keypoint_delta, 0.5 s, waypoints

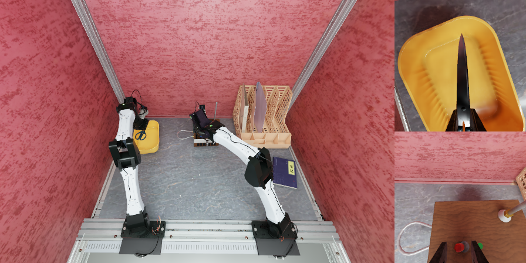R 31 690 621, -4 61 79, 100 -1 6, 27. L -329 770 650, 7 95 30, 98 -1 -19, 15. Camera 891, 1 77 63, 100 -1 0

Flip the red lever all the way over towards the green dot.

R500518501499493504490495505 L500500500485500503515500497
